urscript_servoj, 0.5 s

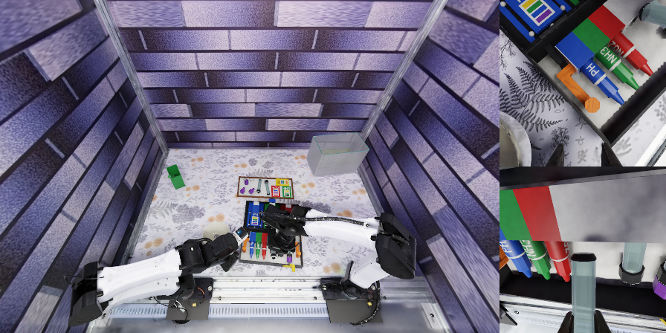R joints 60 90 59 -50 -14 72, 114 -28 75, -13 25 -96, -20 -95 -22, 16. L joints -66 44 24 -38 -9 -15, 113 125 75, 38 -42 -83, -75 -66 -1, 31. Camera -143 68 886, 65 0 -76, 0 -100 0
servoj([1.0507, 1.5648, 1.0265, -0.8754, -0.2486, 1.2486]) # right
rq_move(211) # right
servoj([-1.1493, 0.7661, 0.4177, -0.6649, -0.1540, -0.2531]) # left
rq_move(172) # left

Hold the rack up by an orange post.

rq_move(254) # right
servoj([-1.2885, 0.7425, 0.3333, -0.4835, -0.3259, -0.4016]) # left
rq_move(174) # left
